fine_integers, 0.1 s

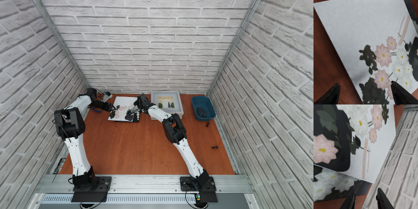R 543 112 67, 57 56 -60, 43 42 80, 33. L 518 317 62, 35 -45 -82, -47 -84 26, 76. Camera -45 -57 802, 63 -1 -78, 0 -100 1
54309,11228,6721,9877,23346,11666,3296,51829,31747,6171,26179,-5824,6406,7570

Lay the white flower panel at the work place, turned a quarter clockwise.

53835,11198,2917,10113,23794,11463,3208,51955,31775,3959,26204,-5846,6050,7466
